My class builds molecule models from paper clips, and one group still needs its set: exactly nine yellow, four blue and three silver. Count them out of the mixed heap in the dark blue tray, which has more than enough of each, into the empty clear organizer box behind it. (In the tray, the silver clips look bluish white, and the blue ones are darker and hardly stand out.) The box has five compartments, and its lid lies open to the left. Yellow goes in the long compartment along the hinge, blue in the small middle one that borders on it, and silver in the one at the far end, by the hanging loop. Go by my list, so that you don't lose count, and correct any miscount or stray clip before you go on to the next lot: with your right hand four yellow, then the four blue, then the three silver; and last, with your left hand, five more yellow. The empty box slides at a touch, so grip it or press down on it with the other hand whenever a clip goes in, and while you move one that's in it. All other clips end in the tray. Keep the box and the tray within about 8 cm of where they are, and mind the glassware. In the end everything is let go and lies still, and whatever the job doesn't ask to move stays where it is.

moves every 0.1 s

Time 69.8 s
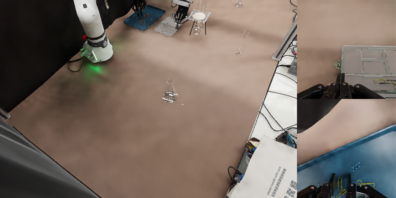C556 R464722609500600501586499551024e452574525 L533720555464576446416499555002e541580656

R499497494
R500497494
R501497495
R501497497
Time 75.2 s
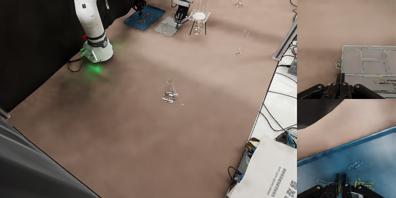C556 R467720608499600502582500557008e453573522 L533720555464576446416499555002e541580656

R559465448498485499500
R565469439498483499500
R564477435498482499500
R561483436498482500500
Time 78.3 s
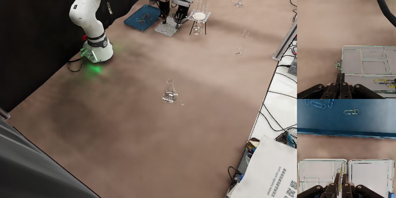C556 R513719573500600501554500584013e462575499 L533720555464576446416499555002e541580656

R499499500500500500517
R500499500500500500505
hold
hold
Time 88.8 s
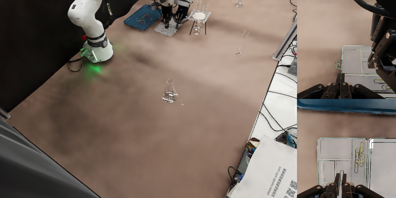C556 R516719558500600500554500584007e459572495 L533720555464576446416499555002e541580656

R499499500501500500513
R499496500501500500513
R499493500
R494489503
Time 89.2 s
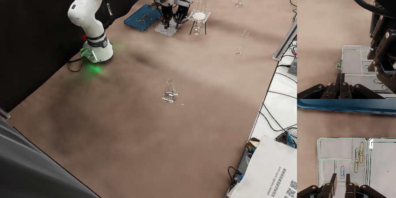C556 R517718559500600500554500584020e459572494 L533720555464576446416499555002e541580656

R489486506500499501500
R469483517500496501500
R451481525499494500500
R434483531499492499500
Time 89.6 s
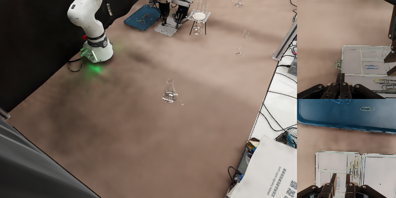C556 R509716566498600503549499587020e458570495 L533720555464576446416499555002e541580656

R425485531498492498500
R423488531497493497500
R424491532497494496500
R425495533498494496500
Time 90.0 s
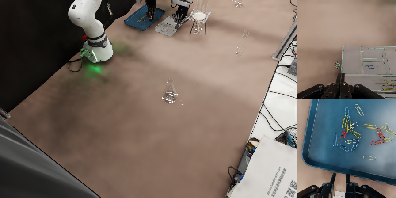C556 R486714579497600501538500592020e452566501 L533720555464576446416499555002e541580656

R427498534499494496500
R430503533499494496500
R434507533499494496500
R447512528500495495500
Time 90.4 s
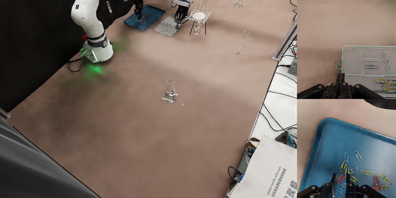C556 R463715590497600500530501596020e448565510 L533720555464576446416499555002e541580656

R458518523501496496500
R475518513501498497500
R486517507
R494512504
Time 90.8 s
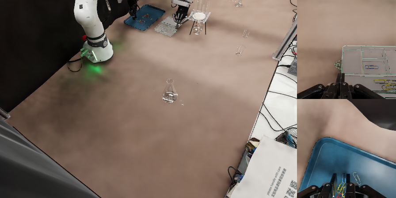C556 R455719593500600498525502597020e447566516 L533720555464576446416499555002e541580656

R498508504
R499505505502502500500
R499503506502502500500
R498502506
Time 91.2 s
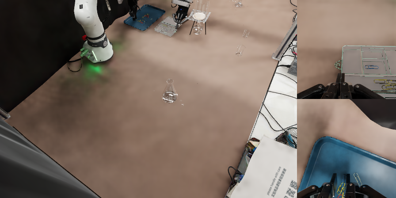C556 R455720593500600498525502597020e448567517 L533720555464576446416499555002e541580656

R498502505
R498503504
R498502503
R498502502
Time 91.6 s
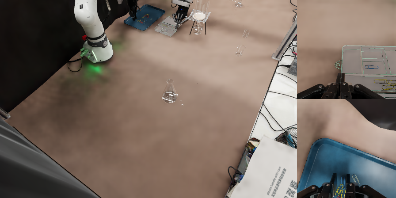C556 R454721594500600500526500596020e449568517 L533720555464576446416499555002e541580656

hold
hold
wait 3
R501500499
R501502499500498500500
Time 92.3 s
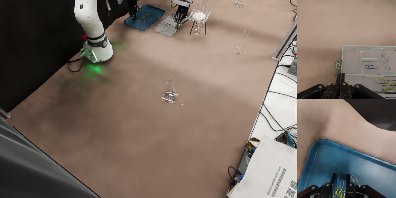C556 R454721595500600500526500596020e449568517 L533720555464576446416499555002e541580656

R501504499
R501506499
R500507500
R499507501
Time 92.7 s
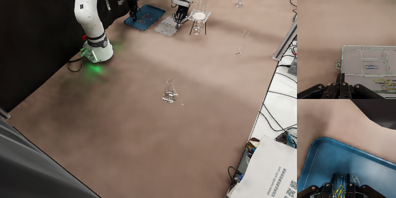C556 R455722594500600500525500597020e450569518 L533720555464576446416499555002e541580656

R499505502
R499504502
R499503501
R499502501
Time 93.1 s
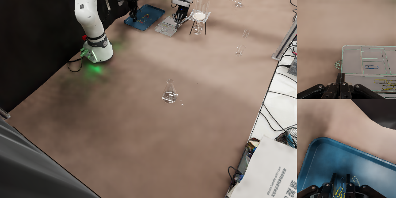C556 R455723594500600500525500597020e451570518 L533720555464576446416499555002e541580656

hold
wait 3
R500502500
R500503500
R500503500500500500487
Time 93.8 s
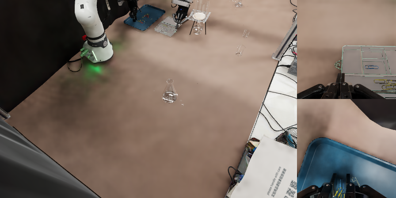C556 R455724594500600500525500597020e451570519 L533720555464576446416499555002e541580656

R499503500500500500487
R499503500500500500487
R499503498
R499503498
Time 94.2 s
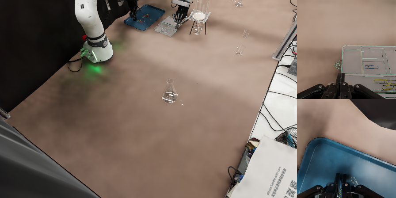C556 R455724595501600501525499597008e451570519 L533720555464576446416499555002e541580656

R499503498
R499501498
R499498498
R499494498
R499490498
R499485498
R499479497
R510474489
R522469480
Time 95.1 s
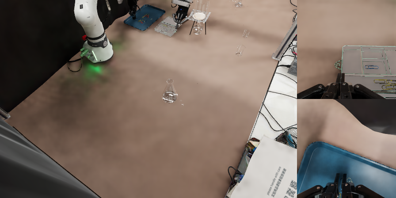C556 R454720597498600503526498596008e451569517 L533720555464576446416499555002e541580656

R530473473497499498500
R532478468497499498500
R520485471497499498500
R508490477497498499500
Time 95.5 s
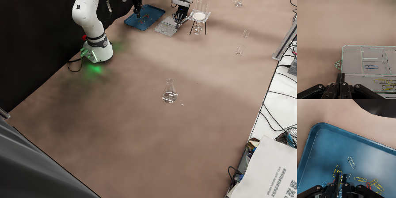C556 R463716593499600503527497596008e450567511 L533720555464576446416499555002e541580656

R500492483497498499500
R498492486497498498500
R498491487497498498500
R499491487497498498500
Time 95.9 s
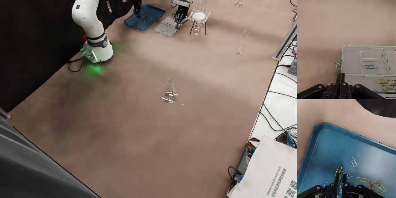C556 R462716592498600503526498597008e449566510 L533720555464576446416499555002e541580656

R501491487497499498500
R505492489497499497500
R506494493
R505497497
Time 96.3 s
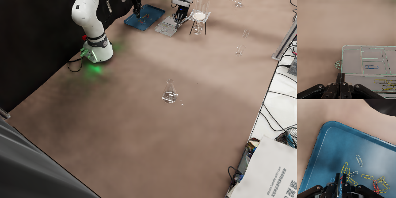C556 R463714589500600500525500597008e445564510 L533720555464576446416499555002e541580656

R502499501
R500501502
R499502503
R499502503
R499502503
R499502503
R499502503
R499502503
R499502503
R499502503
R503498501501502502500
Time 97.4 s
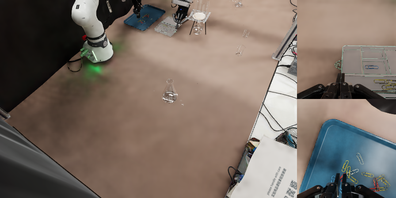C556 R464713589501600500525500597008e444563510 L533720555464576446416499555002e541580656

R507495498501503502500
R527491488501506501500
R545489477500509500500
R561489467500511499500
